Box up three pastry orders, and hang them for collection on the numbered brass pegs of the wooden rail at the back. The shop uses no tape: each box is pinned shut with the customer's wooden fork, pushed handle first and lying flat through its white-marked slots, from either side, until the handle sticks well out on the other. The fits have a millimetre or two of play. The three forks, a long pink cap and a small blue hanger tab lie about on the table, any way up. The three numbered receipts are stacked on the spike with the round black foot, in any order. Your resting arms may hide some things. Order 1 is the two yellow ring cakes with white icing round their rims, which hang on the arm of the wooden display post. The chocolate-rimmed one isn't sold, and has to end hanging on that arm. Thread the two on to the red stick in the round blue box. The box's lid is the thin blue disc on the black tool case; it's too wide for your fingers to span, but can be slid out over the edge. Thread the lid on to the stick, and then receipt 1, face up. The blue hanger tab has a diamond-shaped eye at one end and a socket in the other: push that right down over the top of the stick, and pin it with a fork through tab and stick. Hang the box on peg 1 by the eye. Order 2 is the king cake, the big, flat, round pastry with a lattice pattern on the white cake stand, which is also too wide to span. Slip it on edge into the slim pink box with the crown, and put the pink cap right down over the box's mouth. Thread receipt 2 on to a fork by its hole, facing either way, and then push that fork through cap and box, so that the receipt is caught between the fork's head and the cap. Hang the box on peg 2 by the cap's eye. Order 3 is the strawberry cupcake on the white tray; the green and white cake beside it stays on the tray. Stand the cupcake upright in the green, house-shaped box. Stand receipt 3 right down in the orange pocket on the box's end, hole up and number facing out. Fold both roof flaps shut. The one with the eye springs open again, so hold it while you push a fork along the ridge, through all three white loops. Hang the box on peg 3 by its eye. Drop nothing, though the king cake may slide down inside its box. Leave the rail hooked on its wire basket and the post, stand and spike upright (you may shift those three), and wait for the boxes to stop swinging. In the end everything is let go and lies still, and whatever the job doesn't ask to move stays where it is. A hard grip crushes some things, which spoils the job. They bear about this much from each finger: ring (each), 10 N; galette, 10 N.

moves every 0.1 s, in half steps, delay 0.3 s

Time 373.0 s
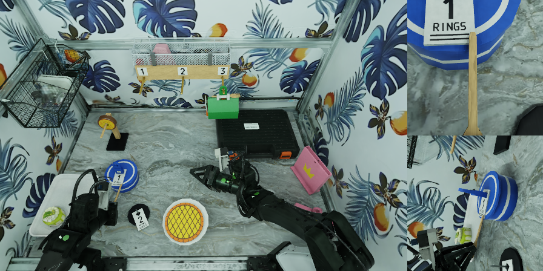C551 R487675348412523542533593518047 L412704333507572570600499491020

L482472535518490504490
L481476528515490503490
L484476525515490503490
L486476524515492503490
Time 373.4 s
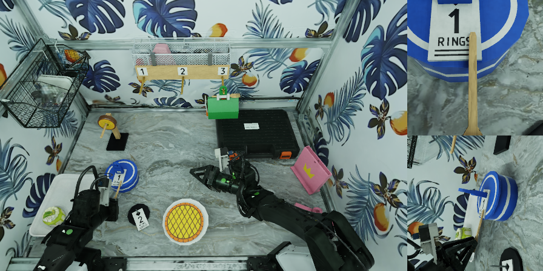C551 R487675348412523542533593518047 L412704336506571570600498494020

L486476521515492503490
L486476521515492503490
L486476521515492503490
L486476521515492503490
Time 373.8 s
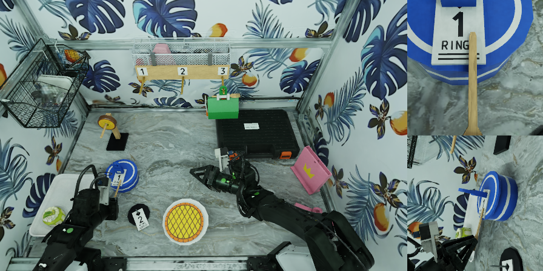C551 R487675348412523542533593518047 L411704337506571570600498494020

L488476520515492503490
L491476520515494503490
L494476518512496503490
L497482512510498500490
L501486507507498499490
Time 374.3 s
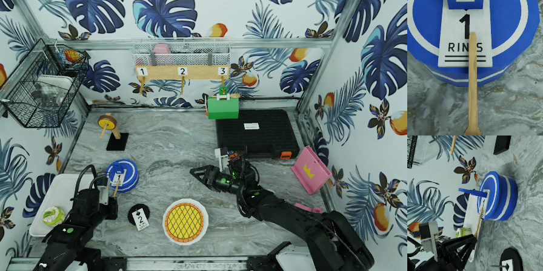C551 R487675348412523542533593518047 L410703338503570572600500496020

L501490504
L501496502
hold
L504500499
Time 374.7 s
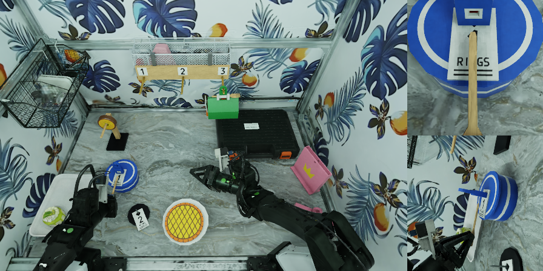C551 R487675348412523542533593518047 L409702339501567574600501498020

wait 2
L504498505
L505494509502502499490
L505492509
L506490513502504499490
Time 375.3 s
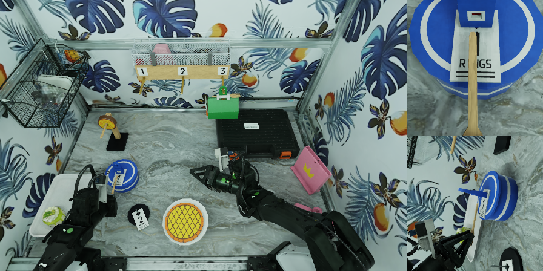C551 R487675348412523542533593518047 L409702339501567574600501499020

L506492518
L506494518497504500490
L507490515
L506484513
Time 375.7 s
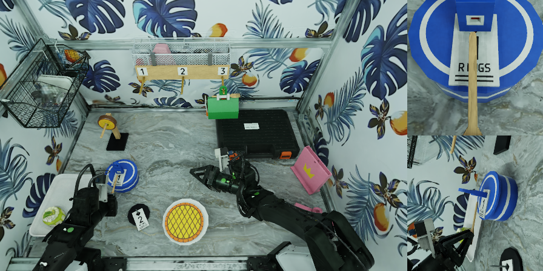C551 R487675348412523542533593518047 L409702340501567574600501499020

L506482511
L506482511
L505484509
L505484509
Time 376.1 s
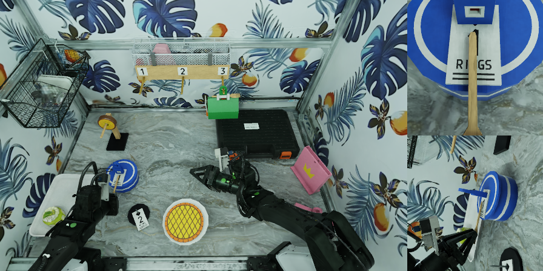C551 R487675348412523542533593518047 L410704341500569572600501498020

L503486508
L502492503
hold
hold
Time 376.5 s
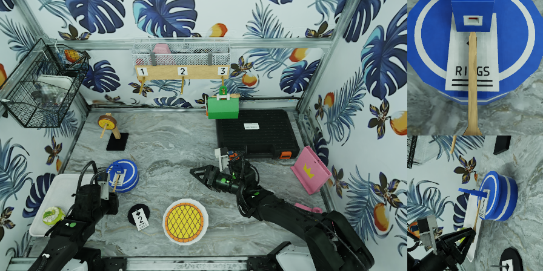C551 R487675348412523542533593518047 L410702342501568574600501498020

hold
hold
hold
L500500500
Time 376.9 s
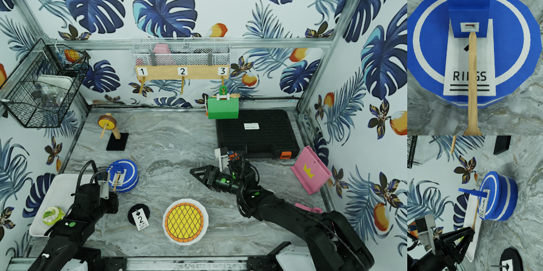C551 R487675348412523542533593518047 L410701342502567574600501497020

L500500503
L498500504
L498500504
L498500507
L499498508
L500496513
L501494514
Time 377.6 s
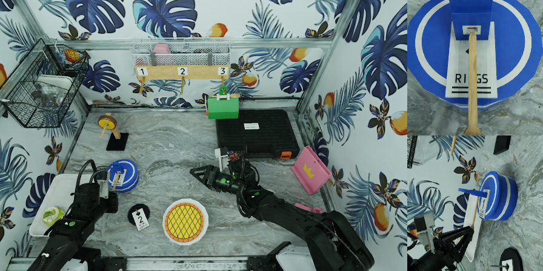C551 R487675348412523542533593518047 L410701343502568574600501497020

L502494516
L502496516
L502496516
L501498514
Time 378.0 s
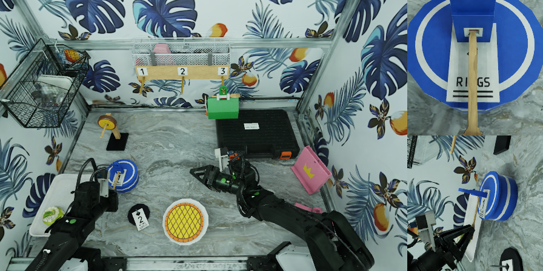C551 R487675348412523542533593518047 L410701344501568573600501497020

L500500513
L501500514
L502502509
L502502506
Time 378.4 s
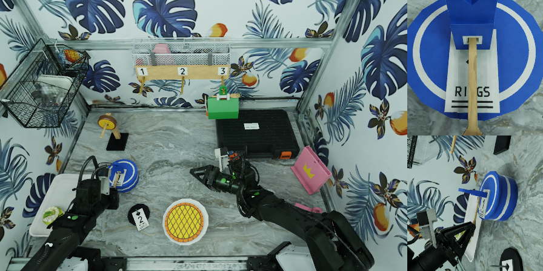C551 R487675348412523542533593518047 L410701346502568573600501497020

hold
hold
hold
hold
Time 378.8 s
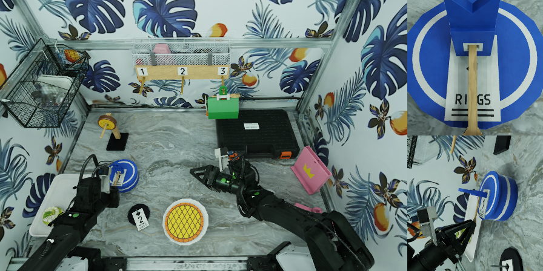C551 R487675348412523542533593518047 L410701347502568573600501497020

L500504500
L502504499
L500504497
L500504497
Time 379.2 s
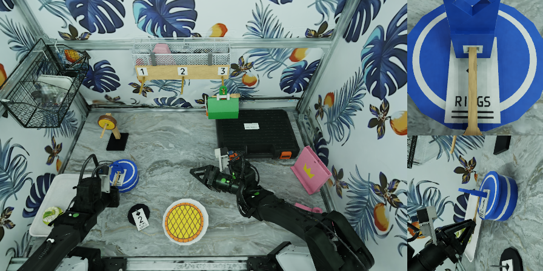C551 R487675348412523542533593518047 L410701348502568574600501497020

L500504497
L500506497
L499504498
L499504498
L500504497
L499504498
L499504498
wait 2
L499498506
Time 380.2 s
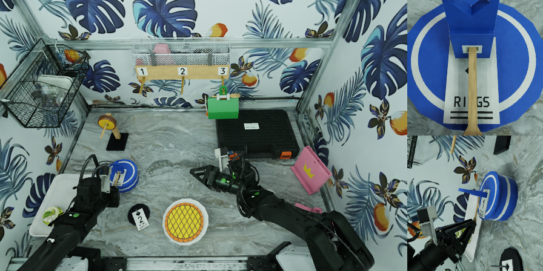C551 R487675348412523542533593518047 L410702348502568574600501497020

L501494514502500499490
L500494523
L501494527
L502494529
L502494529
L502494529
L501494527
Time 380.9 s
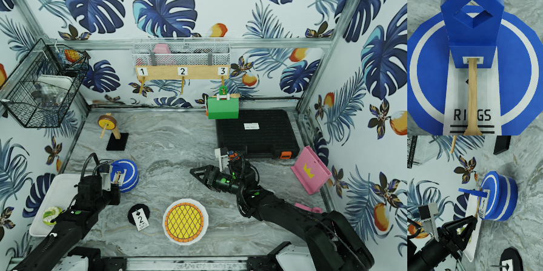C551 R487675348412523542533593518047 L410702351502567574600500497020

L501496527
L501496524
L502496522
L502496519
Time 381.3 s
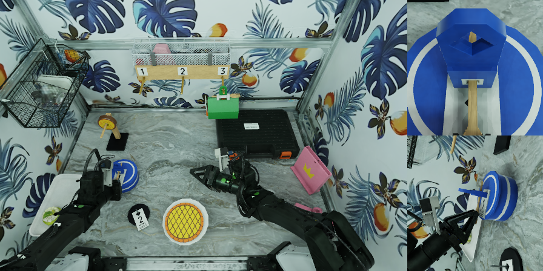C551 R487675348412523542533593518047 L410702355502567575600500497020

L502496519496500501490
L501498520
L501500517
L499502511
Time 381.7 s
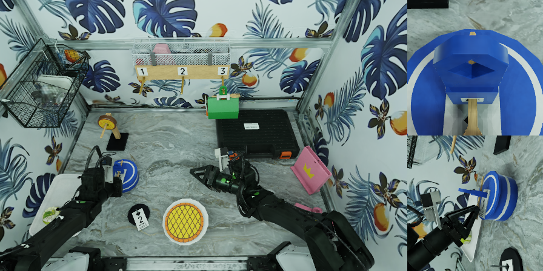C551 R487675348412523542533593518047 L410702358502567575600500497020

L499502506
L498502504
hold
hold
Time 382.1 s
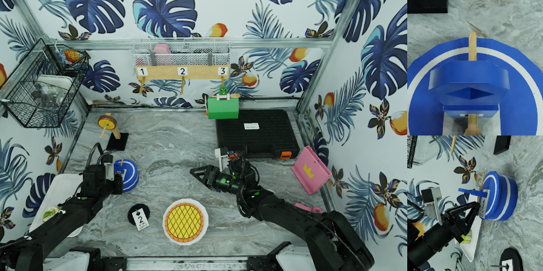C551 R487675348412523542533593518047 L411702360502567575600500497020

L498502501494500502490
hold
hold
hold
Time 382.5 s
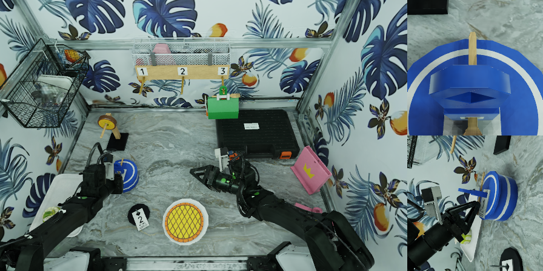C551 R487675348412523542533593518047 L410702361502567574600500497020

hold
hold
hold
L500502497499500498517
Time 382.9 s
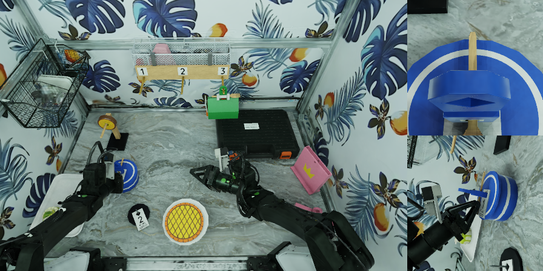C551 R487675348412523542533593518047 L410701361502568573600501497020

L502502499499500498517
L502502499499500498513
L501496504
L501492507
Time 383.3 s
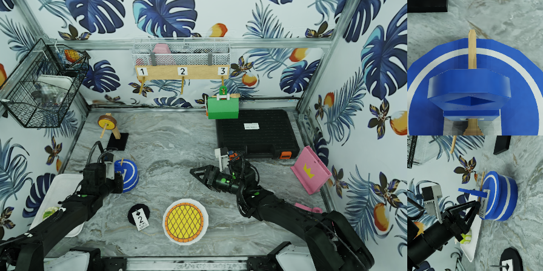C551 R487675348412523542533593518047 L410702360502569572600501497034

L501492507
L502490486499500498500
L501488466494500499500
L500464452497500500500
L499444447503500500500
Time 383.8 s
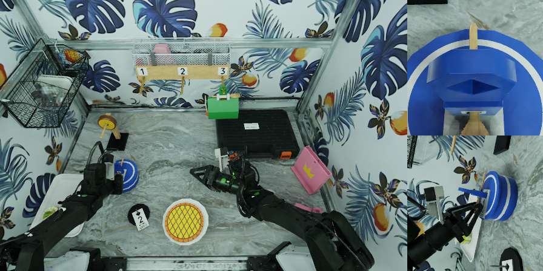C551 R487675348412523542533593518047 L410703359502570571600501497035

L500422452510500500500
L501406459517502499500
L502400470524502499500
L502400480530502499500
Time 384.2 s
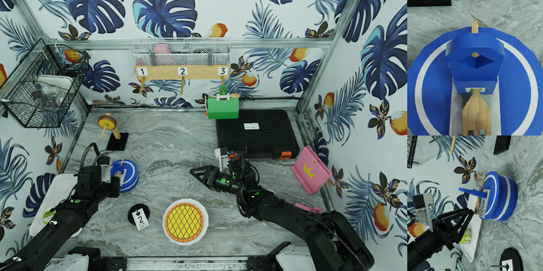C551 R487675348412523542533593518047 L410694353502567574600501497035

L503426495524502499517
L505448509522502498517
L505478516513502500509
L505488516510502500500
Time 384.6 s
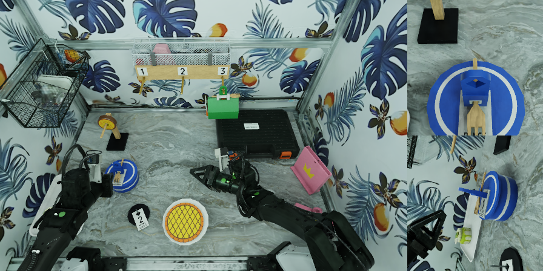C551 R487675348412523542533593518047 L409678350503554584600500497043

L505498516507502502500
L504504515
L505510509503502500500
L504516505500502500500
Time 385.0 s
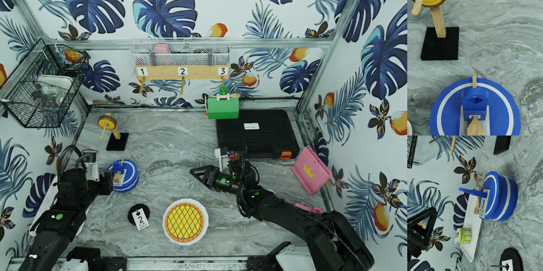C551 R487675348412523542533593518047 L410675352503550586600500497051

L504516502
L503508500
L503506500
L503506500
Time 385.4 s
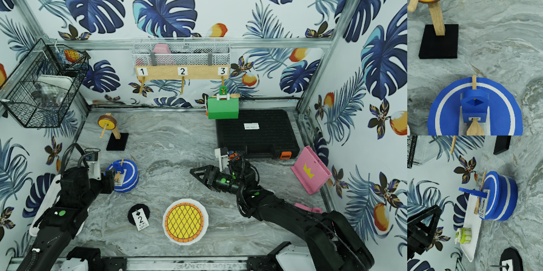C551 R487675348412523542533593518047 L410677353503552585600500497051

L503506500
L503506500
L503504500
hold
hold
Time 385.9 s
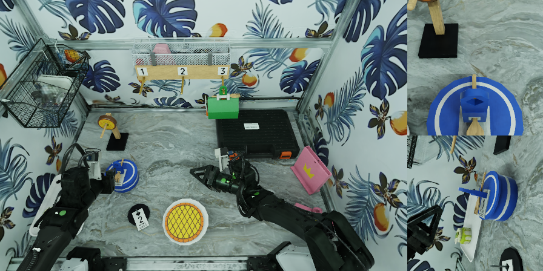C551 R487675348412523542533593518047 L410678353503552585600500497051

hold
hold
hold
L502496516506500501500
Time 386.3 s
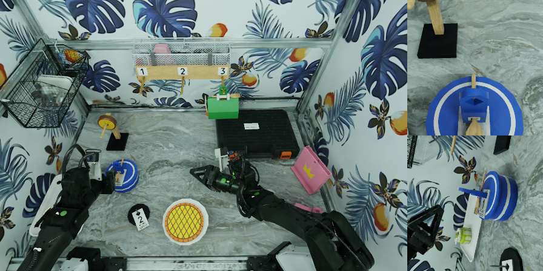C551 R487675348412523542533593518047 L410678353503552586600500496051

L504492530513500500500
L503508546513500500500
L501522556510500500500
L501538556504498499500
L502536552
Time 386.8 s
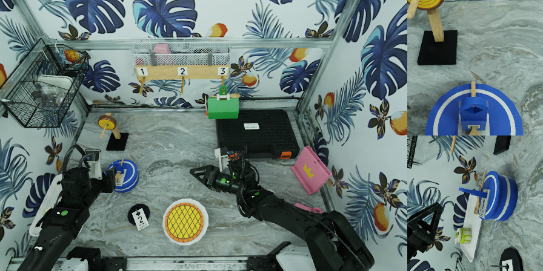C551 R487675348412523542533593518047 L410678356504547588600500496051

L500518538507498499500
L499506534507498499500
L498506530
L497516525
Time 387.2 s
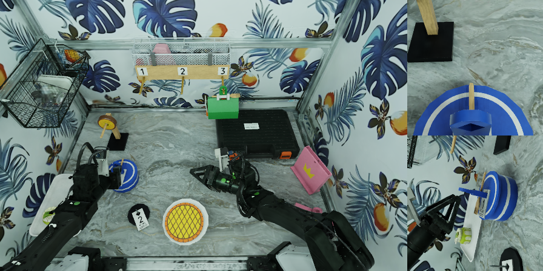C551 R487675348412523542533593518047 L411688363504551586600500495051

L495512517
L496512514500498500500
L494510512
L496516514
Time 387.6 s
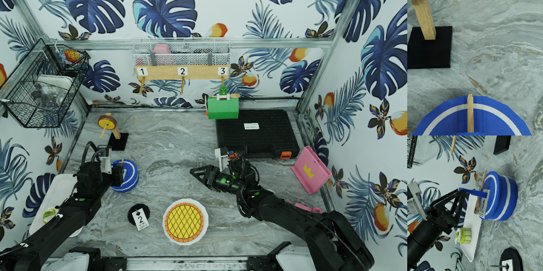C551 R487675348412523542533593518047 L411690366504550587600500495051

L496514511
L493516508496498501500
L494518505493498501500
L494518502493498501500
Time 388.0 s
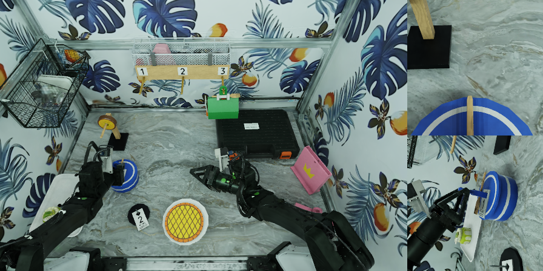C551 R487675348412523542533593518047 L411692368504550587600500495051

L494512502
L494506502
L494506502
L494506502
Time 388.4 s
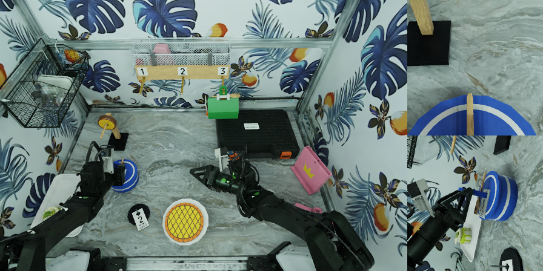C551 R487675348412523542533593518047 L411693368504551586600500495051

L494506502
L495504504
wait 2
L500496503
L500494503
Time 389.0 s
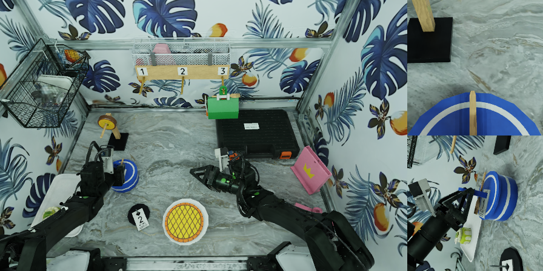C551 R487675348412523542533593518047 L411694368503552585600500496051

L500496503
hold
hold
hold
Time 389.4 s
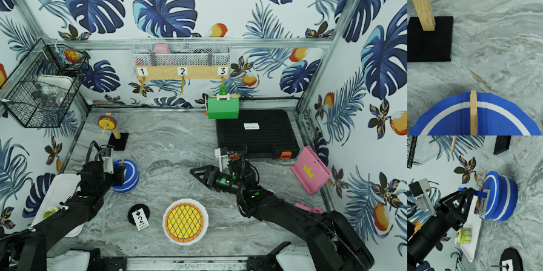C551 R487675348412523542533593518047 L410694368503552585600500496051

hold
L500500500500500500494
L500500500500500500494
L500500500500500500488
L500500500500500500488
L500500500500500500488
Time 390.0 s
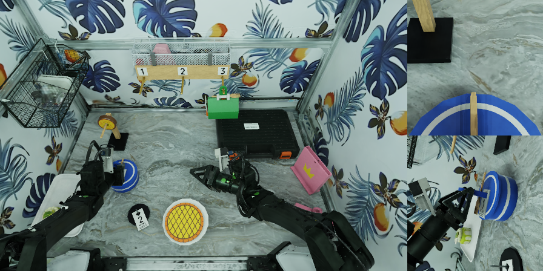C551 R487675348412523542533593518047 L410694368503552585600500496047

L500500500500500500488
L500500500500500500488
L500500500500500500490
L500500500500500500494
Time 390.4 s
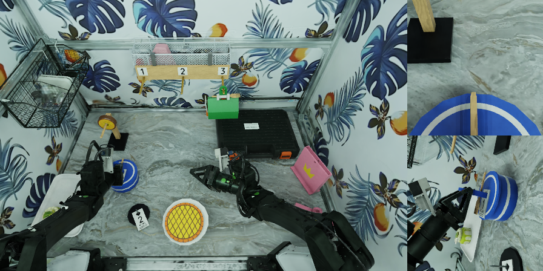C551 R487675348412523542533593518047 L411694368503552585600500496030

L500500500500500500494
L500500500500500500494
L500500500500500500504
hold
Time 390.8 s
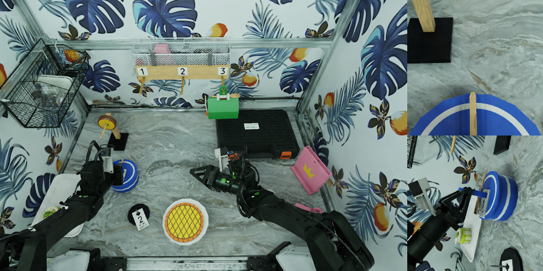C551 R487675348412523542533593518047 L411694368503552585600500496030

hold
L502486499
L500474497496500501500
L500452497494498499500
L502436496494498499500
L508408517504494499500
L517386540513492500500
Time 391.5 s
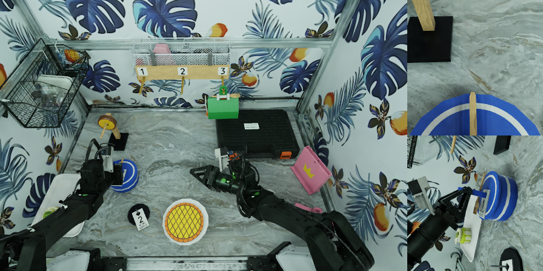C551 R487675348412523542533593518047 L411693368503556583600501496030

L530378560516492498500
L541382572516492498500
L545396574512492499500
L547402570509492498500
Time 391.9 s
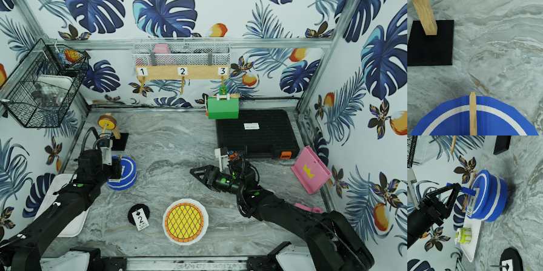C551 R487675348412523542533593518047 L413681372502558582600501497030

L546402568509492498500
L545398569510490500500
L543402568510490500500
L542410566508492501500
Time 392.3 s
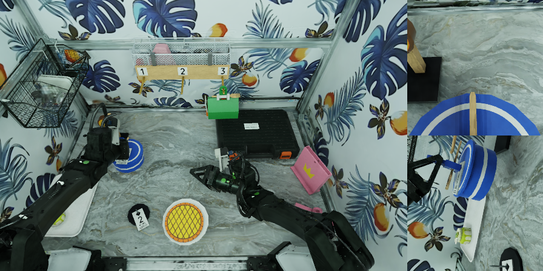C551 R487675348412523542533593518047 L421669384503558581600501496030

L541418565507492499500
L539420566507492499500
L535424567512494499500
L531424565516496498500
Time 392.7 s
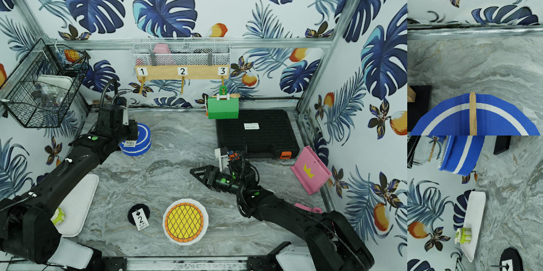C551 R487675348412523542533593518047 L429658395502558581600502497030

L517440548516496498500
L509452534515494496500
L504462525513494497500
L503462523513494497500
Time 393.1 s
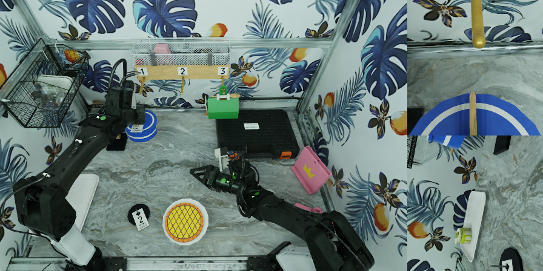C551 R487675348412523542533593518047 L434651406502558582600502497030

L503458523516494498500
L502454522518494496500
L501454517518496496500
L501452514518496496500
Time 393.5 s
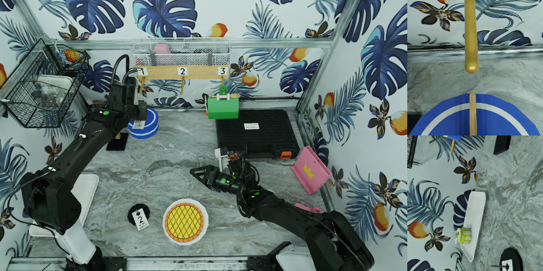C551 R487675348412523542533593518047 L435652408501559581600502497030

L503452513518496496500
L503452513518496496500
L503454513518496496500
L503456513518496496500
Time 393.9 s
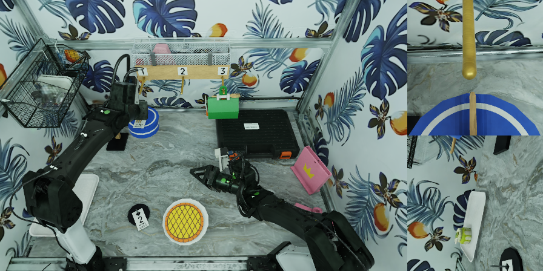C551 R487675348412523542533593518047 L435652409502559581600502497030

L501458512516496498500
L500464510513496497500
L501472507510496497500
L500484503508498497500
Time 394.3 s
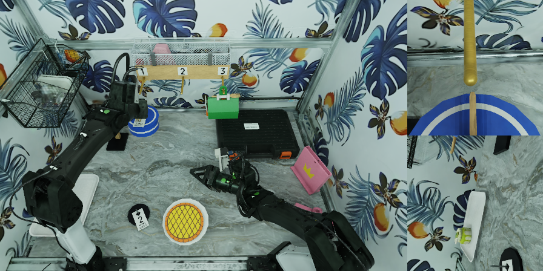C551 R487675348412523542533593518047 L435650410501556583600502498030

L500494500
hold
L501504494
L501504494
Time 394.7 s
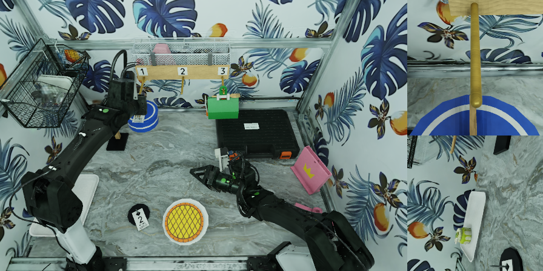C551 R487675348412523542533593518047 L435646411500552585600501499030

L501504494
L501504494
L501504494
L501502494
L500498497
L500496497
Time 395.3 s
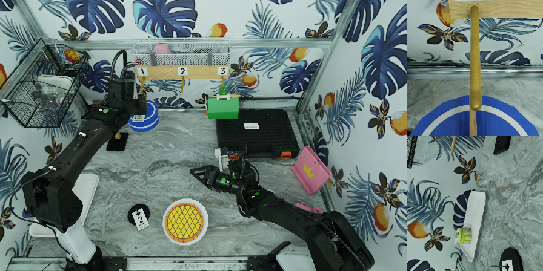C551 R487675348412523542533593518047 L435646411500552585600501500030

L500496497
L502496496
L500496497
L500494497
L502496499
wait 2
